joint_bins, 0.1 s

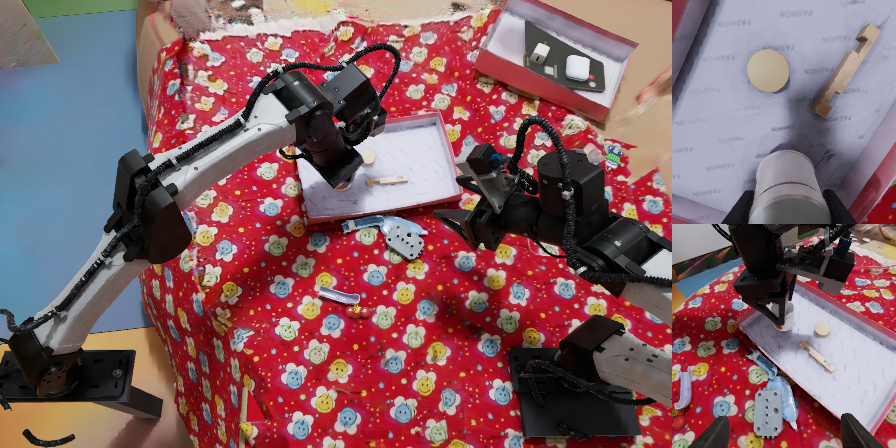R joints 34 49 35 -17 -17 -10, 220 -199 190, 51 71 -50, 81 -59 -1, 65. L joints -52 149 147 -73 3 -1, 333 -36 79, 12 -24 -96, -78 -62 5, 42. Camera -152 -13 894, 43 -2 -90, -1 -100 1

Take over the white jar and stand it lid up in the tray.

128 128 128 127 128 128 180 128 128 128 128 128 128 97
